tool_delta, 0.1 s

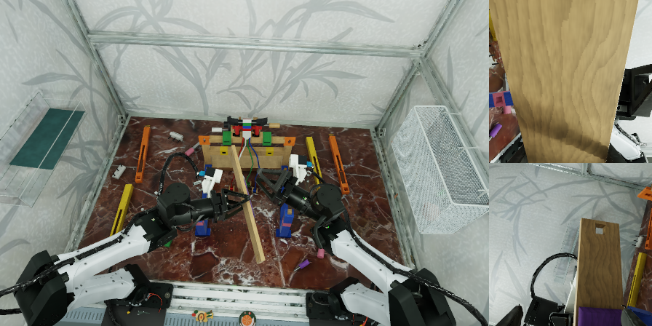R 47 662 414, -86 -14 50, -2 97 24, 75. L 1 702 359, 96 11 26, 15 -98 -14, 55. Camera 967, 0 82 57, 100 0 0

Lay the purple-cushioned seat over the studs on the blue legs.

R490495508503498504499 L504530496489503506459
